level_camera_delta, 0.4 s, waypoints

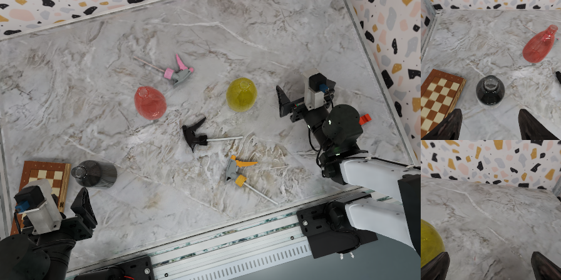R 221 668 272, -34 27 90, 93 -6 37, 92. L -295 569 -16, -16 61 77, 98 -2 22, 61. Camera 764, 0 98 18, 100 0 0

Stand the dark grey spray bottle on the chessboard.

L500511510499502501499
